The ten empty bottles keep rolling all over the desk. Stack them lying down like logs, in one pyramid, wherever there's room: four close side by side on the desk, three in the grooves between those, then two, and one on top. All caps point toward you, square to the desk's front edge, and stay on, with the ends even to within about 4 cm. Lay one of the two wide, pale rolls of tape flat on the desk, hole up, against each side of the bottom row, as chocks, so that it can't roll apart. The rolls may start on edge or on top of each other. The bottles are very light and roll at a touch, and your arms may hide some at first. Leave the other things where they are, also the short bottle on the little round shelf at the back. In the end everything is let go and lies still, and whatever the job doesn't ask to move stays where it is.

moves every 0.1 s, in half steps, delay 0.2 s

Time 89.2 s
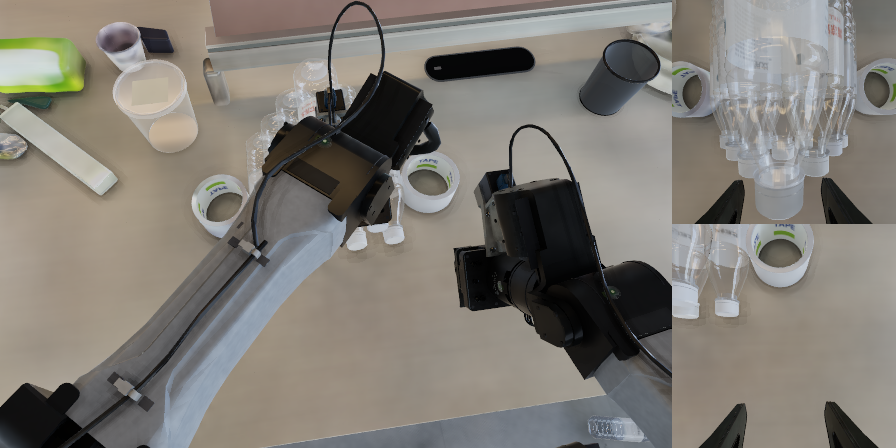C567 R551646301494588546599500514056 L505635316493591541599502513056

L488432488516488503500
L473436469523486510500
L470446428535490510500
L472456396543494508500
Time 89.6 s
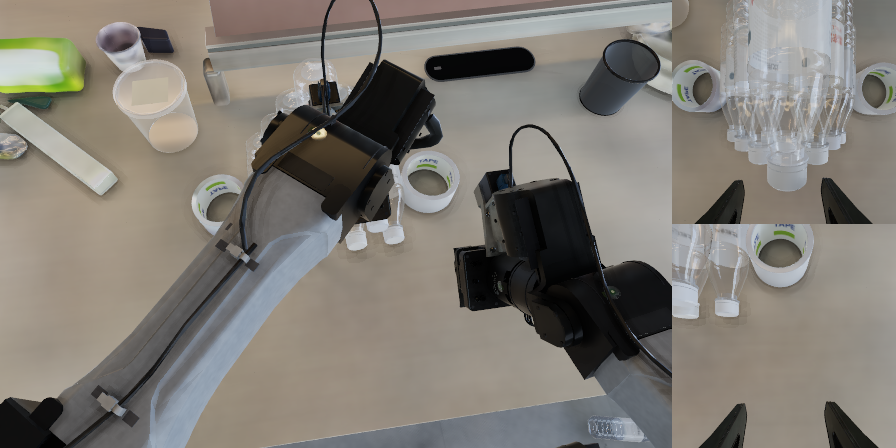C567 R551646301494588546599500514056 L503629314491590543599502516056

L482470397538502505500
L485484414528506505500
L487500457515502507500
L490510486506498509500
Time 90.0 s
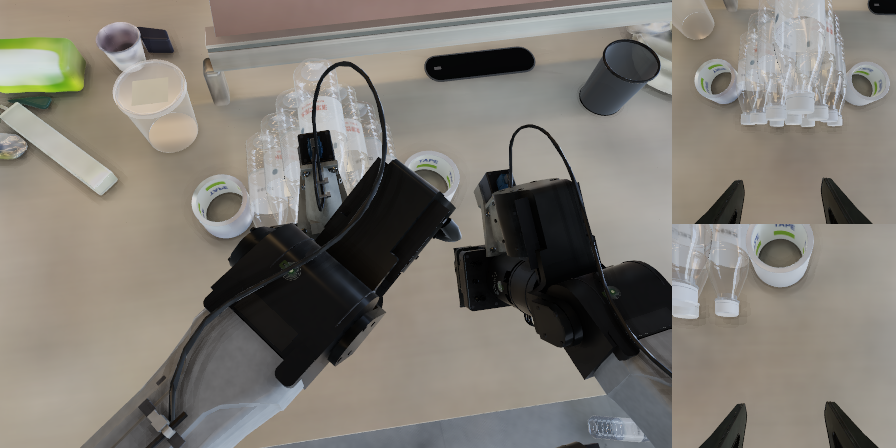C567 R551646301494589546599500514056 L501621295493579560599498514056

L493508503505496507500
L495508503503498507500
L497510504503498507500
L498508502501500506500
